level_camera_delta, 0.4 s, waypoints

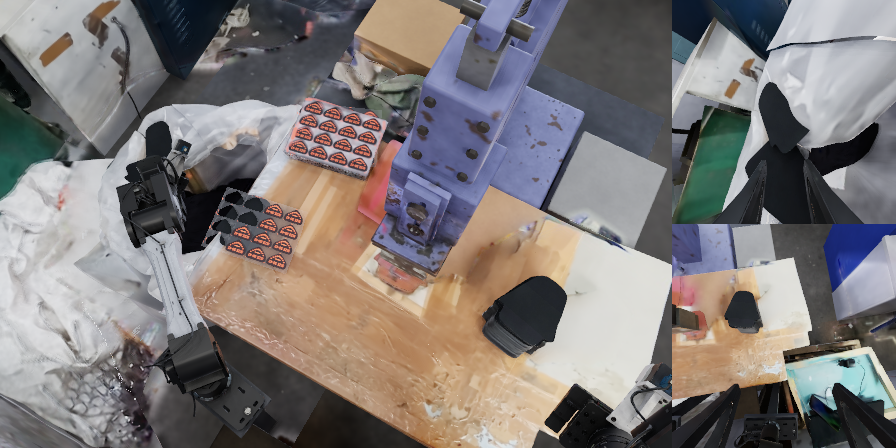R 350 864 63, 31 87 38, 79 -2 -62, 95. L -432 1432 723, -24 58 78, 80 58 -18, 39. Camera 1176, 0 93 37, 100 0 0

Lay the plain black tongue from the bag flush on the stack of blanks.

L498541500495517530501
